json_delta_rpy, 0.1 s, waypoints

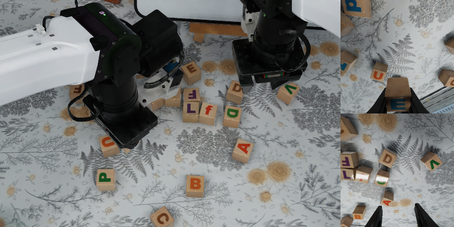R 309 -112 113, 2 1 -100, 20 -98 -1, 47. L 211 103 90, -1 0 -100, -70 -71 1, 29. Camera -99 -1 724, 49 5 -87, 7 -100 -2

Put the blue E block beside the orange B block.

{"right": {"position": {"x": 42.2, "y": -31.3, "z": -11.1}, "rotation": {"roll": -0.4, "pitch": 1.4, "yaw": 10.7}, "grip": 0.51}, "left": {"position": {"x": -22.8, "y": -74.8, "z": 2.0}, "rotation": {"roll": 0.4, "pitch": -0.1, "yaw": 22.6}, "grip": 0.19}}
